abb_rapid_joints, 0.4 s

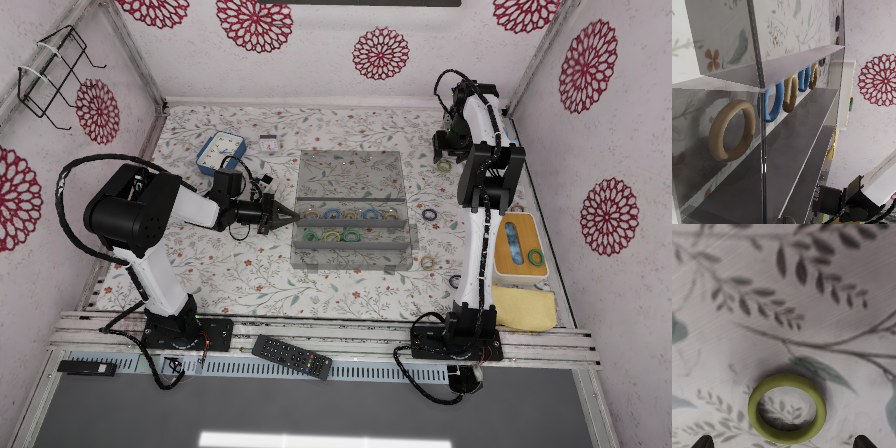R joints -5 148 139 -77 -1 -5, 513 -340 37, 8 1 -100, 2 -100 -1, 61. L joints -13 106 35 25 62 -47, 291 81 54, 11 -94 -33, 3 -32 95, 0. Camera -178 -43 831, 50 2 -86, 3 -100 0
T_ROB_R: MoveAbsJ [-4.5,148.1,138.8,-77.3,-0.8,-4.7], vmax, fine, tool0;
T_ROB_R: g_MoveTo 60.8;
T_ROB_L: MoveAbsJ [-13.2,105.9,35.4,24.7,62.4,-47.0], vmax, fine, tool0;
T_ROB_L: g_MoveTo 0.0;

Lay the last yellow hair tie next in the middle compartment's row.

T_ROB_R: MoveAbsJ [-4.5,149.1,138.0,-75.2,-0.5,-4.6], vmax, fine, tool0;
T_ROB_R: g_MoveTo 62.1;
T_ROB_L: MoveAbsJ [-13.1,106.1,35.0,23.2,60.7,-46.5], vmax, fine, tool0;
